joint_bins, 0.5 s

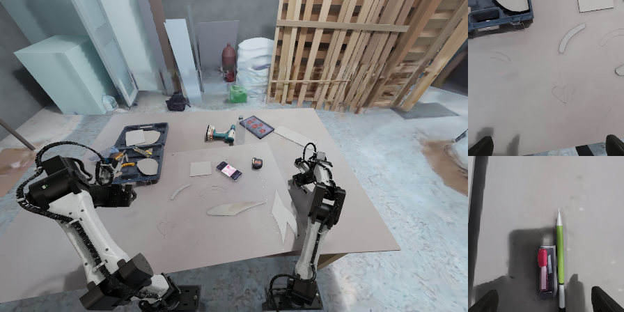R joints -21 141 119 -52 -14 -38, 518 -390 21, 33 13 -93, 32 -95 -2, 80. L joints 42 88 115 -95 19 39, 253 384 334, 48 -1 -88, -2 -100 0, 94. Camera -60 -2 872, 68 -1 -74, -1 -100 0

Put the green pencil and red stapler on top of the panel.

128 129 129 128 127 128 218 128 128 128 128 128 128 255
